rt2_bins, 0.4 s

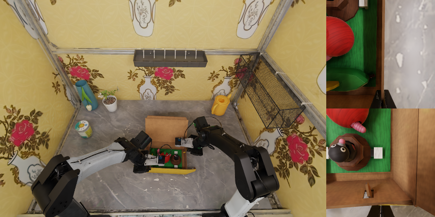R 323 -172 57, 12 34 -93, 99 -8 10, 0. L 223 40 66, -3 -37 -93, -100 7 0, 2. Camera -68 -16 845, 66 -2 -75, -2 -100 1

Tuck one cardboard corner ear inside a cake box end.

0 99 105 147 131 138 128 255 128 128 128 128 128 128 255
